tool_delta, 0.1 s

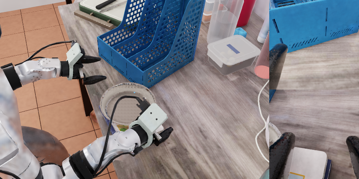R 77 636 481, 64 37 68, 65 22 -73, 52. L -114 637 702, 91 27 32, 31 5 -95, 78. Camera 706, 0 72 69, 100 0 0

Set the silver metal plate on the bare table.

R499484508510486503486
